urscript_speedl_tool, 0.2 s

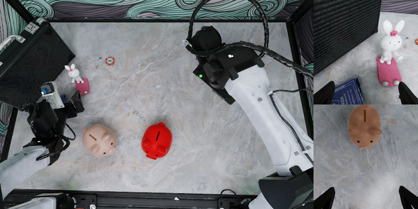R 182 583 247, 30 92 27, 69 -2 -72, 97. L -360 702 244, -19 51 84, 98 0 22, 98. Camera 758, -2 96 29, 100 2 0

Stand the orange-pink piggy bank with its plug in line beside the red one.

speedl(in_tool([0.179, -0.007, 0.093, -0.10, 0.02, 0.24]), a=5) # right
rq_move(1) # right
speedl(in_tool([0.000, 0.000, 0.000, 0.00, 0.00, 0.00]), a=5) # left
rq_move(0) # left
